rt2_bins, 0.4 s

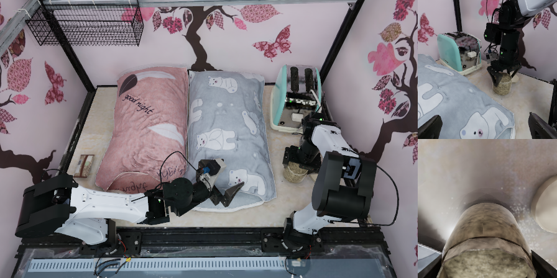R 240 -357 63, 0 2 -100, -33 -95 -2, 82. L 149 -95 215, 57 -81 -10, -82 -58 2, 93. Camera -175 -39 869, 57 1 -82, -1 -100 -2

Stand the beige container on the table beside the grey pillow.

0 127 128 128 128 128 128 142 128 128 129 127 129 127 0
